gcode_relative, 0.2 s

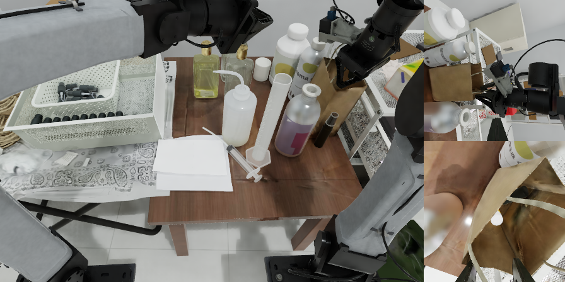R 350 -329 190, 20 -1 -98, 53 -84 12, 36. L 354 -126 322, 44 -85 -27, -15 -37 92, 0. Camera -98 -1 554, 62 -5 -78, -5 -100 2

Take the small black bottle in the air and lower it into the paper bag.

T1 G91 G1 X-6.7 Y2.0 Z-2.5 A1.7 B-0.5 C-7.7 S36.4
